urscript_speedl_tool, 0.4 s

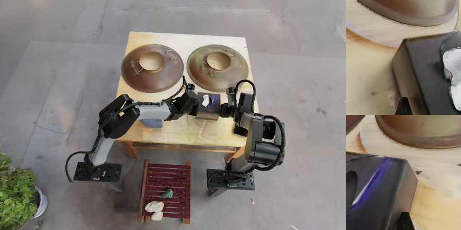R 255 908 533, -34 67 66, 94 29 19, 0. L 116 908 540, 47 68 56, 88 -29 -38, 0. Camera 1437, 1 88 47, 100 -1 0

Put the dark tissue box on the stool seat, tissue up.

speedl(in_tool([-0.008, -0.054, 0.009, 0.21, -0.03, -0.05]), a=5) # right
rq_move(255) # right
speedl(in_tool([0.018, 0.064, -0.017, -0.20, 0.05, -0.01]), a=5) # left
rq_move(255) # left
